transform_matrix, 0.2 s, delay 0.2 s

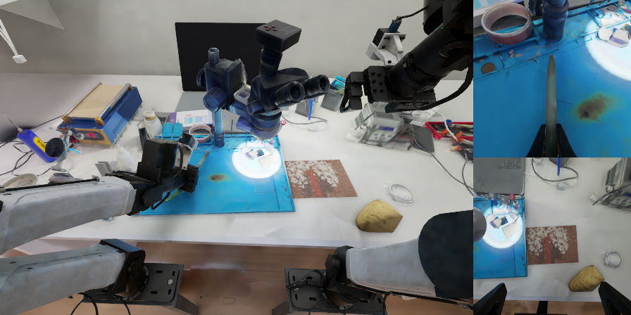R 282 -272 304, 47 2 -88, 2 -100 -1, 95. L 289 134 58, 71 -25 -66, -33 -94 -1, 12. Camera -79 -11 546, 66 2 -75, 3 -100 0
right matrix: 0.880 0.024 0.474 0.282 0.018 -1.000 0.018 -0.272 0.474 -0.007 -0.880 0.304; gripper: 0.095
left matrix: 0.618 -0.333 0.712 0.289 -0.225 -0.943 -0.245 0.134 0.753 -0.009 -0.658 0.058; gripper: 0.012

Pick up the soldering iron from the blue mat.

right matrix: 0.820 0.131 0.557 0.265 0.123 -0.991 0.052 -0.266 0.559 0.026 -0.829 0.305; gripper: 0.044
left matrix: 0.652 -0.387 0.652 0.290 -0.211 -0.919 -0.334 0.122 0.728 0.080 -0.681 0.077; gripper: 0.000
